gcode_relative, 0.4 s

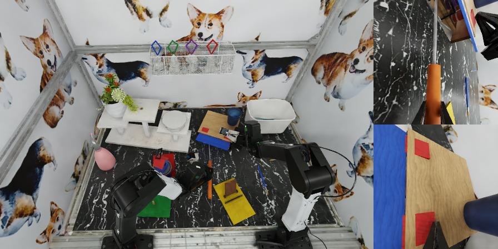R 473 -161 84, 72 41 -56, 69 -41 59, 0. L 293 -45 44, 59 -62 -52, 1 -64 77, 16. Camera -129 67 884, 65 -1 -76, -3 -100 -1

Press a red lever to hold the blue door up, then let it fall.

T2 G91 G1 X-26.4 Y11.0 Z-0.6 A0.0 B0.2 C1.1 S0.0
